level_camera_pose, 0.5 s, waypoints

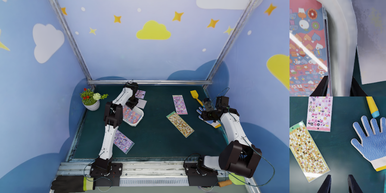R 430 739 430, -4 90 44, 100 0 9, 28. L -94 850 576, 1 100 1, 58 -2 82, 35. Camera 893, 1 77 64, 100 -1 0
R608685358496590544600500509028 L477712394501600501558498582035

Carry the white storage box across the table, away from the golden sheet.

R608685358495589545599500510028 L477712395501600499558500582012
